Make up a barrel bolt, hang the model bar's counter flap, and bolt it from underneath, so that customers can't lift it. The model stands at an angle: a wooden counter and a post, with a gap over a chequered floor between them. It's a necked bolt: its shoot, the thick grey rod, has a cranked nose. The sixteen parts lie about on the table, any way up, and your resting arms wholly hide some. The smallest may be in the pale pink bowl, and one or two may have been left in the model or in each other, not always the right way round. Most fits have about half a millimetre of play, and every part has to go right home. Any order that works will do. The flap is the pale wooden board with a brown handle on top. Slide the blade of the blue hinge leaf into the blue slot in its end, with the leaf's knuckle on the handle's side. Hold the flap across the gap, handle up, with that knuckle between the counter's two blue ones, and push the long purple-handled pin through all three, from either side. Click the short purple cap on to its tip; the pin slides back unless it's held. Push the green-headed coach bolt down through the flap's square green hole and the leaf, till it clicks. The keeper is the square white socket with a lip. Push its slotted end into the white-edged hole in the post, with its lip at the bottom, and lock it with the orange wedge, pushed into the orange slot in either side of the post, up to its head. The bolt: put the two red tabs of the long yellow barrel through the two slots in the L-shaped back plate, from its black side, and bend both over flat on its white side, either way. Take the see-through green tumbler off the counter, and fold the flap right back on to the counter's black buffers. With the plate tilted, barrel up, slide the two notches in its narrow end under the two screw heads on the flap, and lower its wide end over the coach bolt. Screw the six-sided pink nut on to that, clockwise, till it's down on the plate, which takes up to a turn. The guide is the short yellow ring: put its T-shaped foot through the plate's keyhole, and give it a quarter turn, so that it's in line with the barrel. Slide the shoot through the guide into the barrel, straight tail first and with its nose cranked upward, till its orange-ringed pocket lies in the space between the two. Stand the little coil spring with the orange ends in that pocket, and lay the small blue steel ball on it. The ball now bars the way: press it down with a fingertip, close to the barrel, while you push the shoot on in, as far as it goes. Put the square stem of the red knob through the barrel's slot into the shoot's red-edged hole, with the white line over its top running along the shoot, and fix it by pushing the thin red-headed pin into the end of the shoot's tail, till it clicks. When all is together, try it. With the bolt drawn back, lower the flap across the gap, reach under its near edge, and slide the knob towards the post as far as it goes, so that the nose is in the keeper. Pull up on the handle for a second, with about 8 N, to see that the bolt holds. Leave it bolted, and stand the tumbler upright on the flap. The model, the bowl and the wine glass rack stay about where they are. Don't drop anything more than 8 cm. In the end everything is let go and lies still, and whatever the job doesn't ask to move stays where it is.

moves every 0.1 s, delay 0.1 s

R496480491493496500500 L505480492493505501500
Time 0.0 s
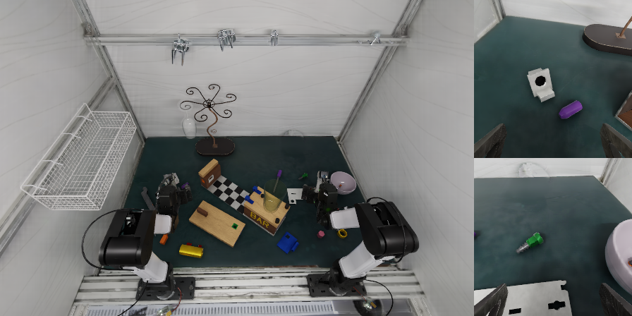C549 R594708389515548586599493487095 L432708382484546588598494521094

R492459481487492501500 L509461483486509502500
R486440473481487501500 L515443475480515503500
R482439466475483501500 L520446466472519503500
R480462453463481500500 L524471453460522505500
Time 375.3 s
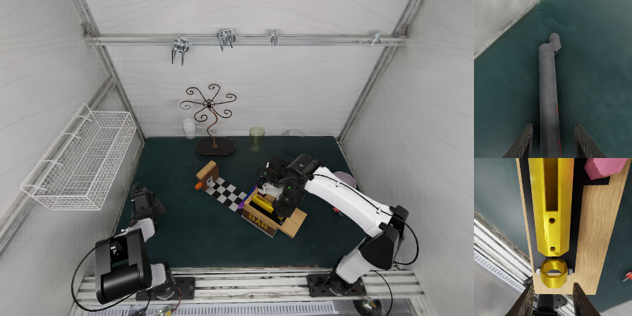C549 R542674340501600501560499580040 L407715361465571561581489558041

L494497500502496502500
L496499500501497501500
L498500499
L500501499
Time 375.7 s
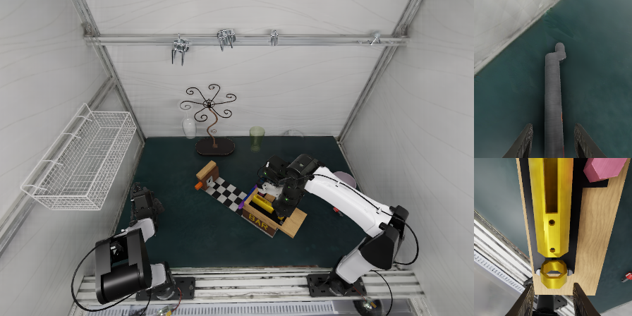C549 R542674340500600501560499580040 L405713361461568562578490561041

L501502499
L501502499
L501502499
L501502499
L501502499
L501502499
L501502499
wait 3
R494484499508491506500 L497507507500499500500
R488468499515481511500 L493514514501498499500
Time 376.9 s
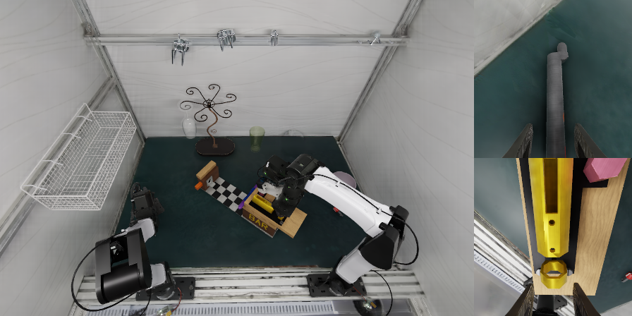C549 R542673340500600502560499580040 L405714361461569561578490562041

R482457498522473517500 L490516518
R479452498526469520500 L488508522504499500500
R479458499528468520500 L488497524507499502500
R477467500527467519500 L490500518504499501500
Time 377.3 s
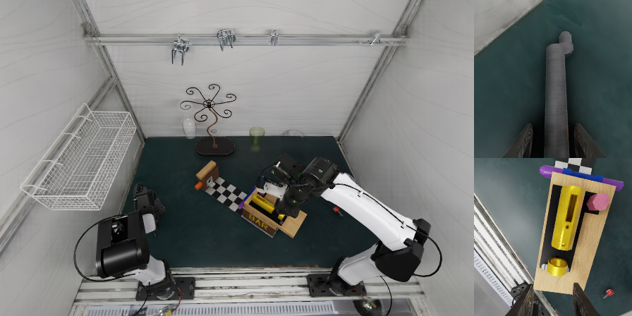C549 R538662338483597518540490591040 L404721364461571559578491562041

R475476501527467518500 L493500510
R473479502527467519500 L495500505
R470481501528466520500 L497500502
R468481499529465522500 L497500501
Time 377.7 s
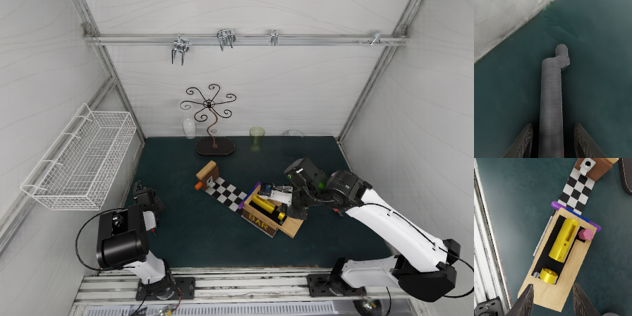C549 R535656337461586531515472595040 L402721368460568561578490562041

R467482499529464523500 L497500501
R466483499530464524500 L497500501
R466488499530464525500 L498501500500500499460
R466492497531463525500 L499501500500500499460
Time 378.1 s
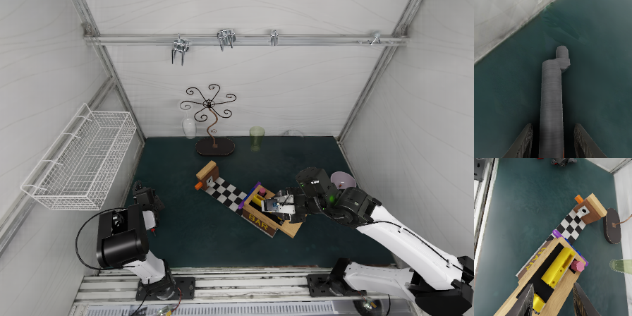C549 R529656336436570532491452587040 L402721368460568561578489562031

R473488497524472520500 L500490500500500500479
R479481498518481516500 L500481500500500500479
R485476498512489512500 L503472498499501499479
R491483498508493509500 L506464499501502499490
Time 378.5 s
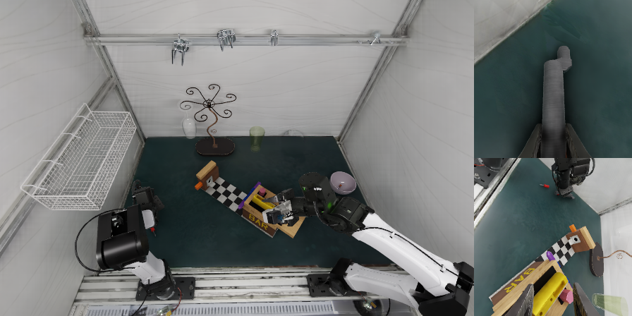C549 R523657335421555526480436574040 L402720367462571559577490562022

R494489498505495507500 L523458497500510495490
R496491498504496506500 L539458492499516491490
R497494498502498504500 L556460485496523487490
R499497499 L567464481493528485490
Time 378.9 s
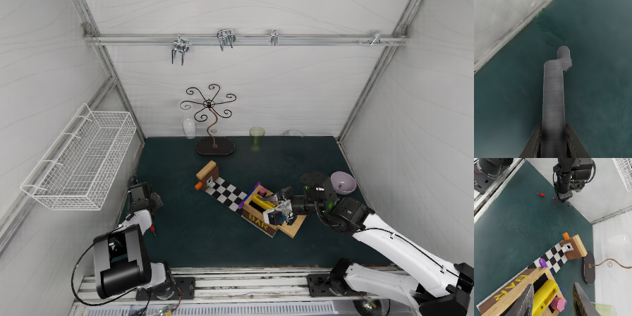C549 R522654335416549525481432570040 L407709365470573561581485557022

L573468478491531483490
L575469475490532482490
L575468472490532481490
L575466471491533481490
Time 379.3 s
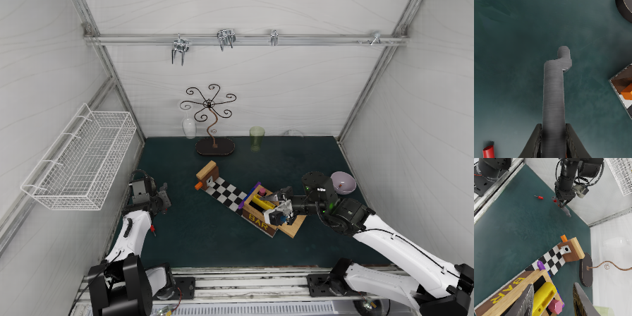C549 R521653334415547524481431569040 L428699360500581559590474535022

L575464471492533480490
L575463470492533480490
L575461469493532480490
L575461468492532479490
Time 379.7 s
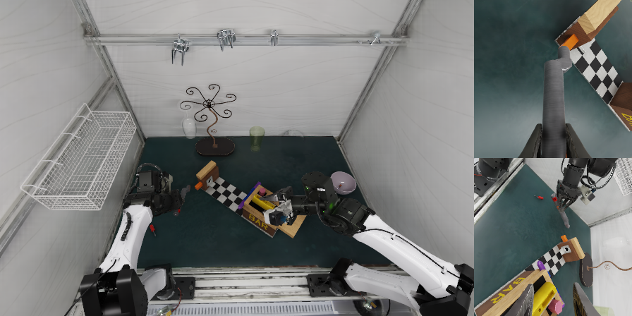C549 R521653334415547524481431569040 L449689353532583546591460511022

L574462468492532479490
L572462468491531478490
L571460467492531478490
L571458467492531477490
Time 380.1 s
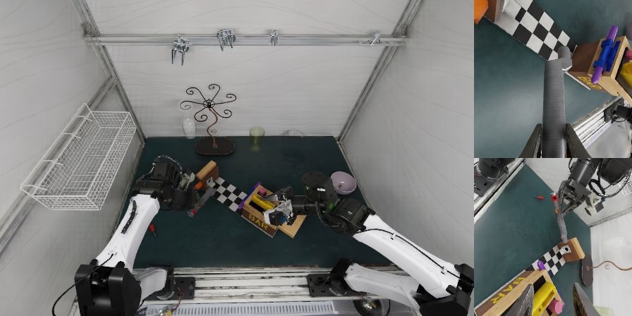C549 R521653334415547524481431569040 L471679346557578524582444489022

L571457467492531477490
L570456467492530476490
L568454466491530476490
L567453466491530475490
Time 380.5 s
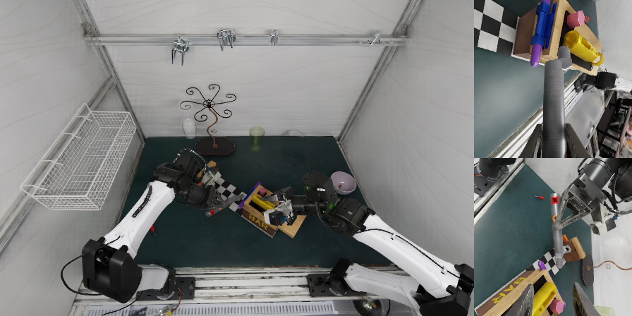C549 R522654334416548524481431570040 L492670338574568496564428473022

L546462474494521480490
L525473481496512485490
L508481487498506490490
L504484491500504492490
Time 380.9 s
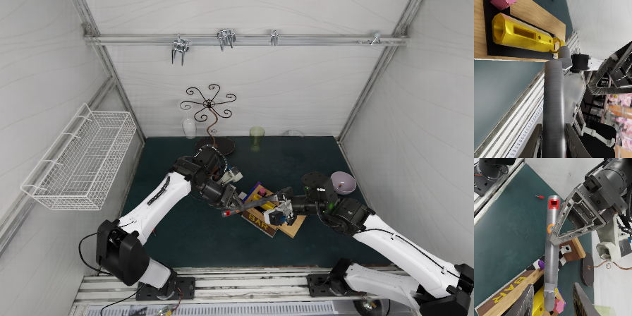C549 R522654334416548524481431570040 L506663333579557477549419467022

L504485492500504493490
L504485493501504493490
L503487494501503494490
L502490495501502495490
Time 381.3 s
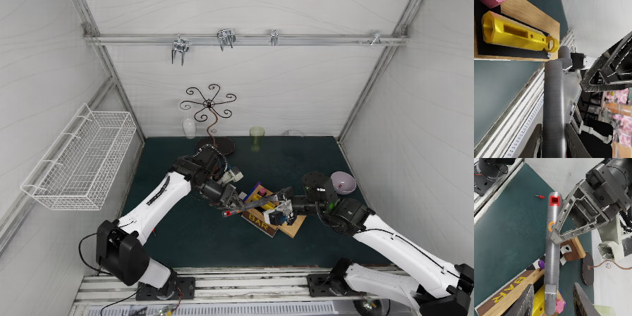C549 R522654334416548525481431570040 L507660332581553475544417467022

L501494496501501497490
L500496497
L500498498
hold
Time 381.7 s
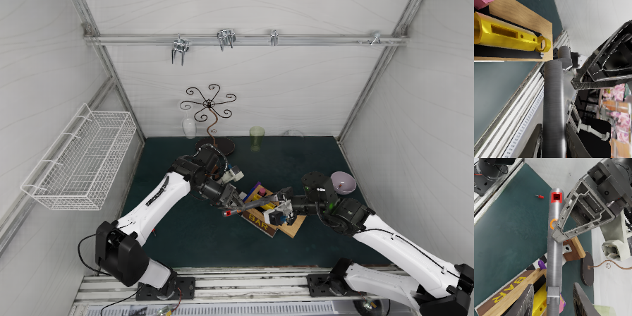C549 R522654334416548525481431570040 L507659331582551475542416466022

hold
L500502501
L500502501
L500502501
L500502501
L500502500
L500502501
L499502501
R495502500506507499500 L499502501
R490504500512514498500 L500502500
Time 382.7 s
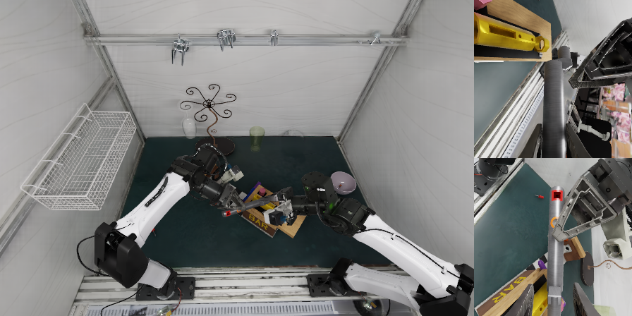C549 R522654335416548526482431570040 L507659331582551475542416466022

R487506500517520498500
R488503508519525498500
R490500519517525500500
R491497524514523501500
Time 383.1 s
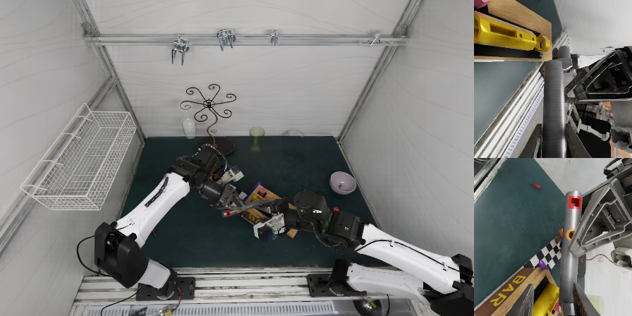C549 R517658330422548541485423561040 L507659331582551475542416466022

R491499527510517502500
R490501523506511503500
R489501518504506503500
R488500515503504503500
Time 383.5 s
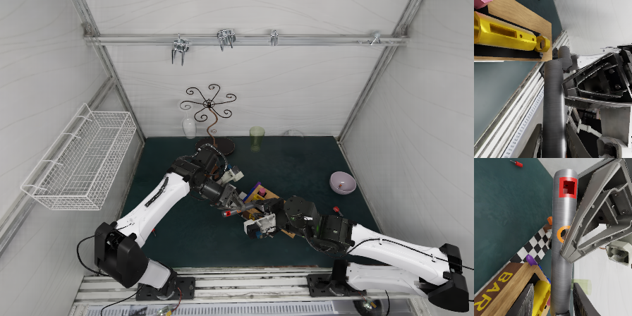C549 R514660335429544555492417556040 L507659331582551475542416466022

R491498510502502503500
R494496508502502503500
R497494506502502503500
R497495505502501503500
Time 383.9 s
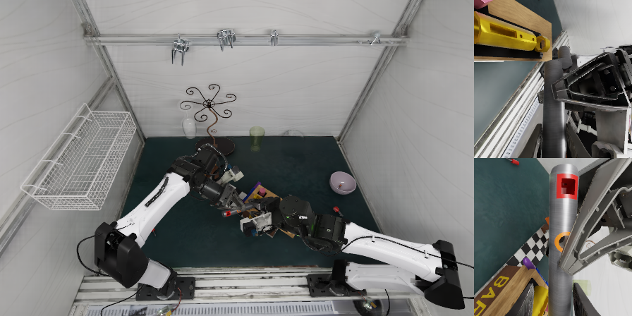C549 R512660337430544556493417555040 L507659331582551475542416466022

R497496505502501502500
R498497505
R498498503501501501460
R499500502501501500460
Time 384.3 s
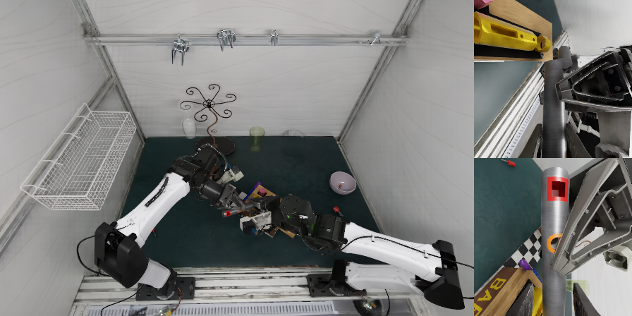C549 R512659338429542557495416555031 L507659331582551475542416466022

R499500502501501500479
R499500502501501500479
R499500502501501500479
hold
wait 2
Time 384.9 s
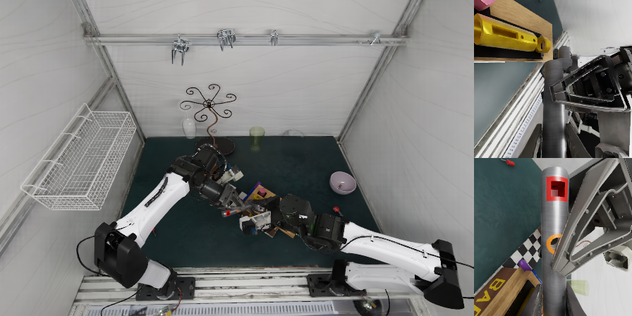C549 R512659338429541557495416554022 L507659331582551476542416466022

hold
hold
R500500500 L500500500500500500516
L500500500500500500516
L488492504500500500514
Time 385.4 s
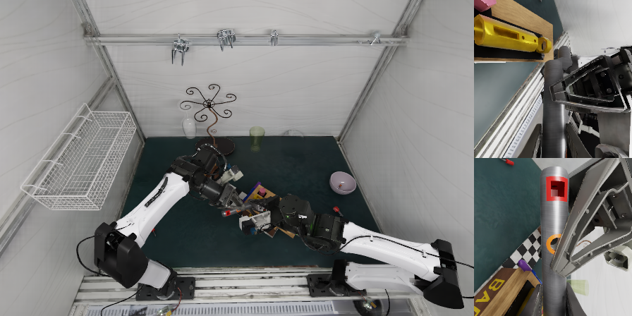C549 R512660339431542559495416554022 L506659332582551476542416466029

R500495497 L475485508
R500495497 L465477511
R500497496 L461476511
R521494488490507499490 L473488503497502500500
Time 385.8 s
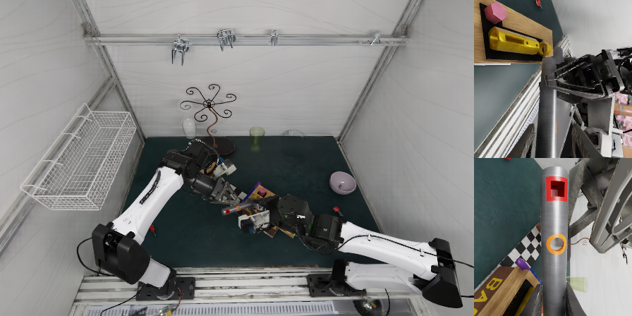C549 R512660339431541560496416553022 L500653336583552480543417463037

R542489481482516498490 L485498495495503501500
R560489476475526498490 L494503493495503501500
R569491477472532499490 L497503497496502501500
R574511478469535495490 L504508497510505501500
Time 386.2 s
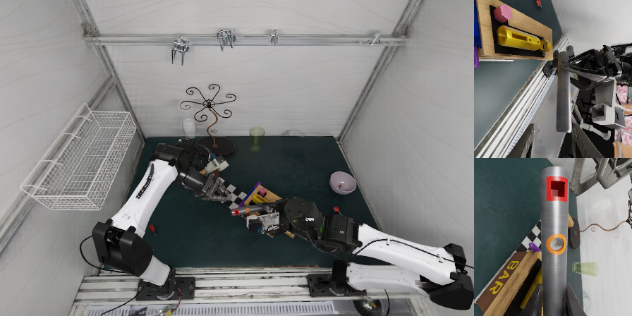C549 R522657334440551562503425566022 L495651335583552478542417464037

R578528478467536492490 L510514497524508501500
R578538476467536490490 L514519497537510501500
R577539475469536491490 L515519499545510501500
R574539475471535493490 L515517506550509500500
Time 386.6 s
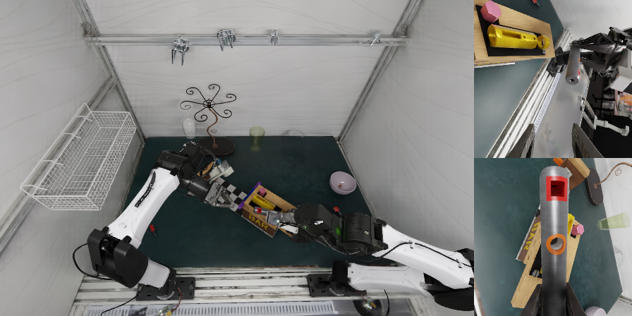C549 R542663329464572559523446581022 L498655331581555480538425446037

R571539475472533494490 L516518512551508500500
R564545476474530494490 L518518516552507500500
R557550474474526493490 L519517518553507500500
R533539482480517495490 L519514519554506499500
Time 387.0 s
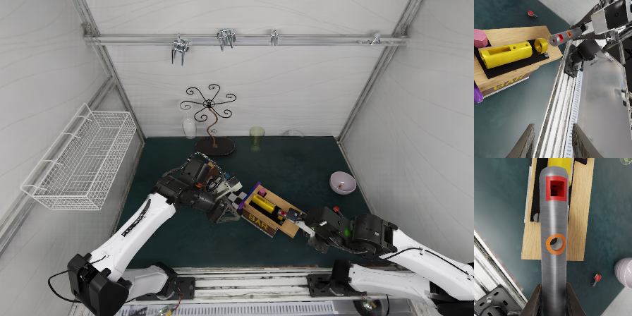C549 R562674324485586548548464580022 L502661327580560495528456415037

R513524491486510497490 L519511521554506499500
R502511494491504498490 L520508521555505498500
R500507496494502498490 L520505521555505497500
R501505495495501499490 L520504520555505496500
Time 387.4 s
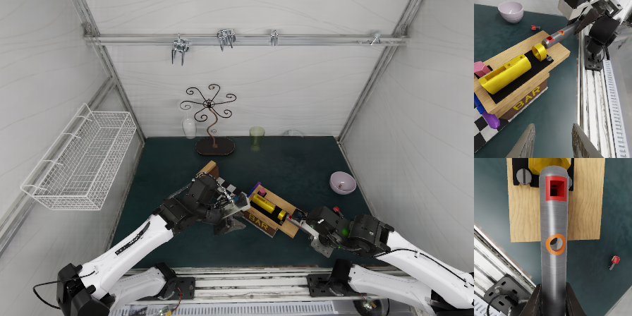C549 R567680323492591540557471577022 L508669326580559511515498401037

R503503495496501499490 L520500521556505495500
R503504495496501499490 L521497520556505494500
R504503496497501498490 L522495519556505493500
R504503496497501498490 L522491517556505492500
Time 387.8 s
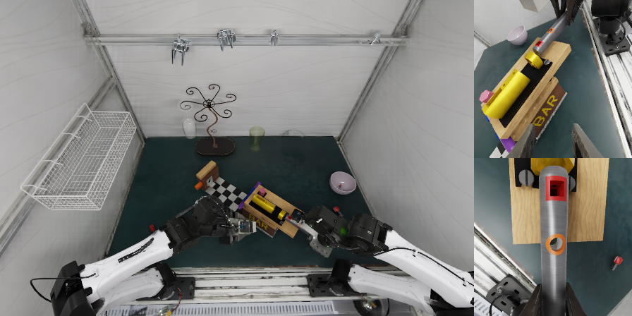C549 R567681322492592539557472577022 L513676326583550525502543410037

R504503496497501498490 L522489515556505492500
R504502497 L522487514556505491500
R503501498 L521487513555505491500
L520485511555505490500
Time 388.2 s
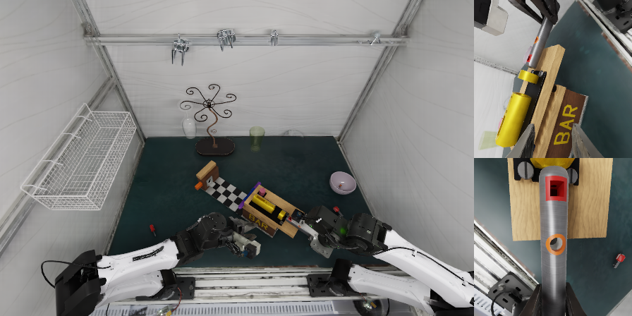C549 R568681322493593537558474577022 L519682326587536533491579439037

L520481509555506488500
L515473509542503488500
L508466509529500487500
L504461508519498487500
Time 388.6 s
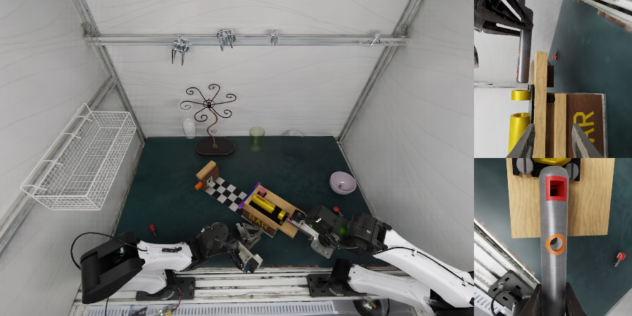C549 R568682321494593536557474577022 L525686326591522535485596476037

L501471507512497490500
L499481507507496493500
L499486506504496494500
L498490505503496495500
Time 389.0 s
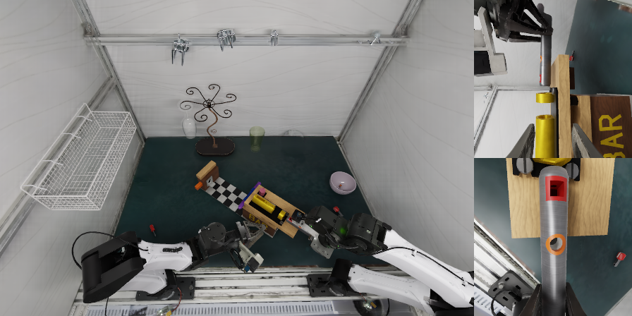C549 R568682321494593536557474577022 L526679327593512536492599487037

L498494504501497497500
L499498503
hold
hold
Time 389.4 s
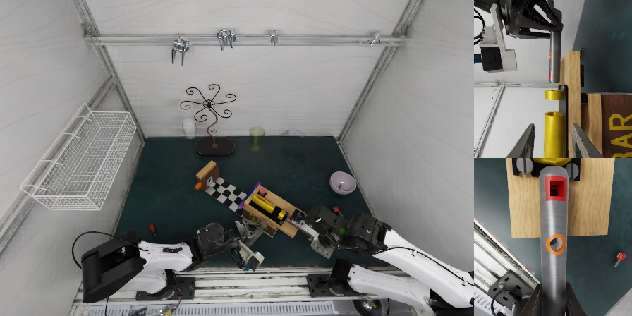C549 R568682321494593536557474577022 L526677328592508538496599490037

hold
hold
hold
hold
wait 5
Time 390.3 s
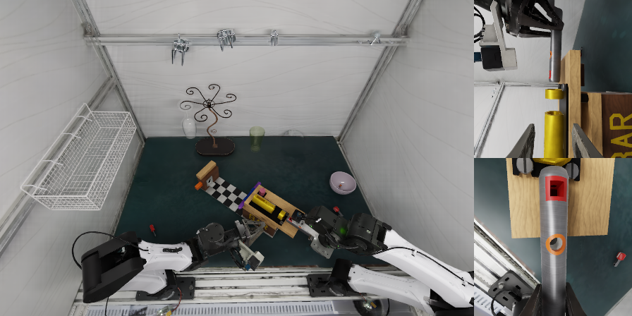C549 R568682321494593536557474577022 L526677328592508539496599489037

R499499500498500501490
R498499501
R498499501497500501490
R498500500497499501490
R498500499497498501490
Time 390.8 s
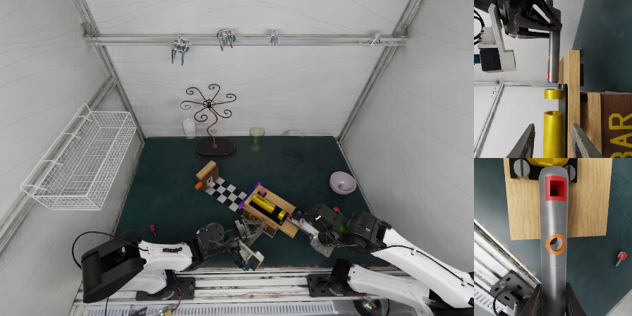C549 R568681322494594535559475577022 L526677328592508539496599489037

R497500499497498502490
R497499499497498502490
R497499500497498502490
R497499500497498501490
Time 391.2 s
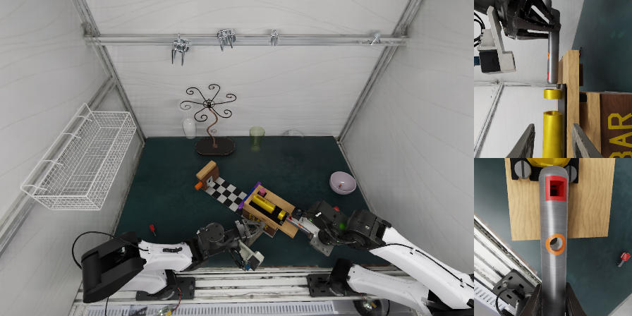C549 R568681322493594532559478578022 L525677328592508539496599489037

R497499500497499501490
R497500500497499501490
R498500499
hold
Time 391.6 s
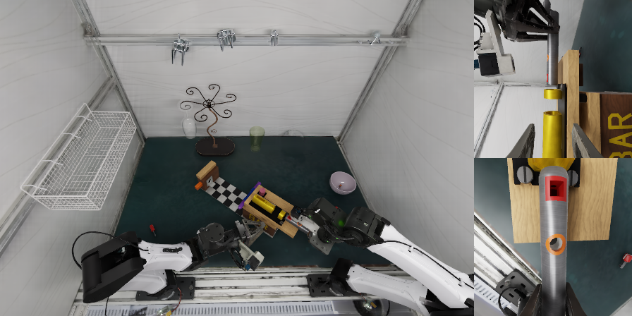C549 R567681322492595529559481579022 L525677328592508539496599489037

hold
hold
hold
hold
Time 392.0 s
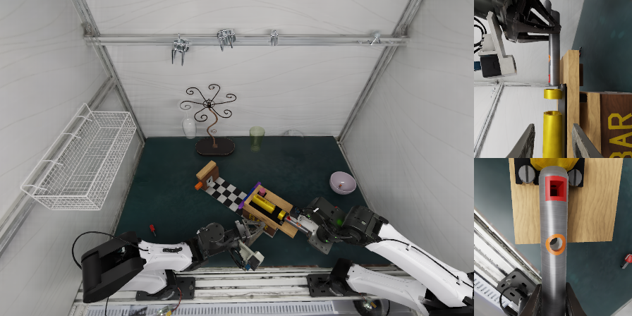C549 R566681322492596528558482579022 L526677328592508539496599489037

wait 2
R501499500501500500490
R501498500502501500490
R501499500
R502499501
R502499501
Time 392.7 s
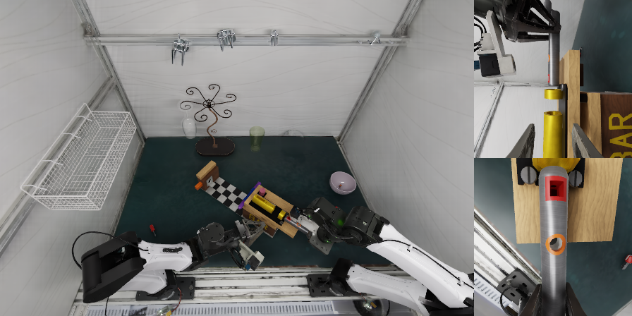C549 R566681322491596528558482579022 L526677328592508539496599489037

R502500501
hold
hold
hold
